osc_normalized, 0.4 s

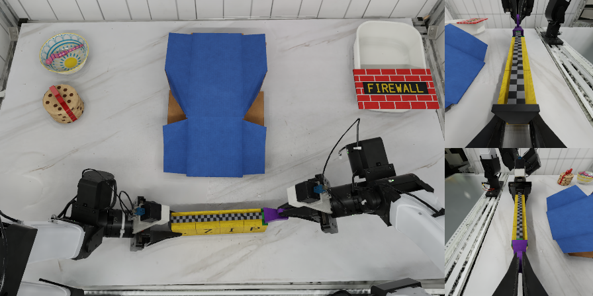R 183 -118 106, -4 88 -47, 100 4 -1, 7. L 173 105 29, 4 -93 -38, -100 -4 0, 35. Camera -7 6 846, 40 0 -91, -1 -100 0

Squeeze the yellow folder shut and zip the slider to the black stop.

[0.006, 0.033, -0.008, 0.000, 0.000, 0.000, 1.00, 0.000, 0.000, 0.000, 0.000, 0.000, 0.000, 1.00]
